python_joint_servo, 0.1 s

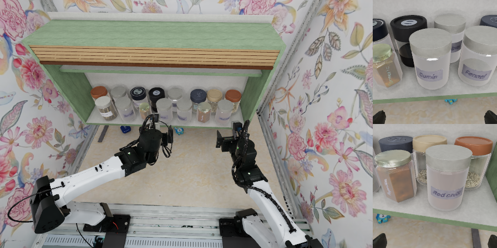R joints 14 52 36 6 6 1, 344 -240 273, 97 13 -19, 13 -99 0, 94. L joints -50 77 62 -6 -44 -15, 345 75 300, 96 -7 -26, -7 -100 -1, 94. Camera -116 -58 891, 63 2 -78, 3 -100 0
right.servo_j([0.236, 0.915, 0.627, 0.106, 0.109, 0.014])
right.gripper.move(0.094)
left.servo_j([-0.878, 1.351, 1.086, -0.101, -0.771, -0.257])
left.gripper.move(0.094)

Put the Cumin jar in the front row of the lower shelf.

finish()
